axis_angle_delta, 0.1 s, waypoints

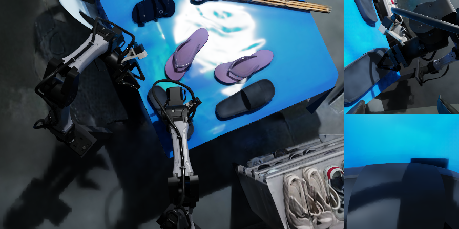R 326 13 43, -2 -1 -100, -20 -98 1, 66. L 343 201 162, 2 -97 -23, -49 -21 84, 79. Camera 264 -24 1331, 5 5 -100, 64 -77 0

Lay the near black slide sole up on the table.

right position: 0.6 -0.8 4.9; rotation: -0.05 -0.74 0.67 6.0; gripper: 5.9
left position: 0.0 0.0 0.0; rotation: 0.30 0.16 -0.94 0.5; gripper: 7.8
